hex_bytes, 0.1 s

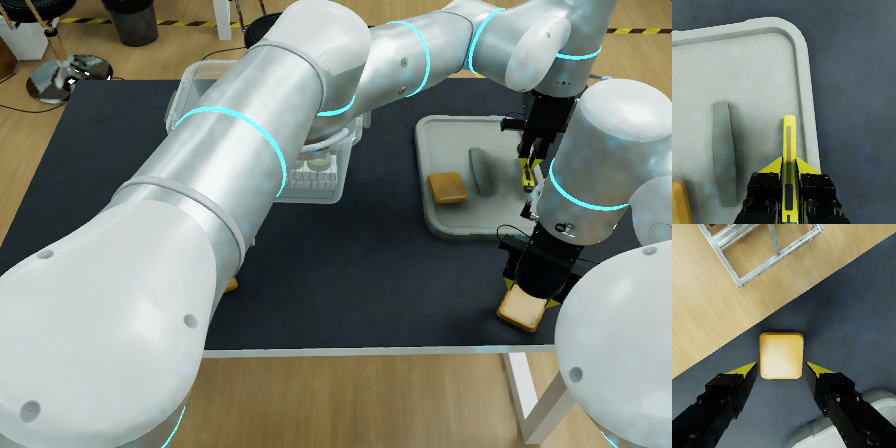R 317 747 493, 0 100 0, -85 0 53, 54. L 380 754 795, 0 100 0, 99 0 -11, 13. Camera 795, 1 76 65, 100 -1 0

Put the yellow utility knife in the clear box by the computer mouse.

8008008008008008005808058007C6800800800FFF
